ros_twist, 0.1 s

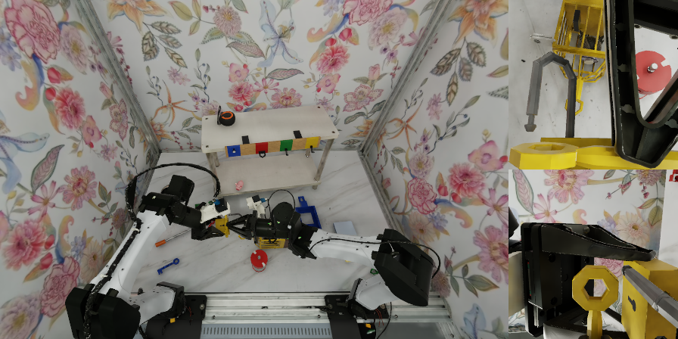R 194 113 232, 13 99 -10, -6 -10 -99, 7. L 204 153 203, 7 -67 -74, -98 -18 7, 54. Camera -110 31 878, 64 1 -77, 0 -100 -1

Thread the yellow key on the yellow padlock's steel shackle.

right_twist: {linear: {x: 0.001, y: 0.003, z: 0.001}, angular: {x: 0.00, y: 0.00, z: 0.00}}
right_gripper: {position: 0.000}
left_twist: {linear: {x: -0.003, y: 0.003, z: -0.001}, angular: {x: -0.02, y: -0.01, z: -0.02}}
left_gripper: {position: 0.014}
